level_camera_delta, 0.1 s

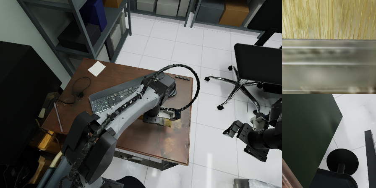R 365 572 117, -12 98 15, 75 19 -63, 93. L 44 617 227, 0 100 -1, -14 -1 -99, 23. Camera 705, 0 87 50, 100 0 0

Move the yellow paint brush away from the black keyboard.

R500500500500500500500 L501501500500499500477
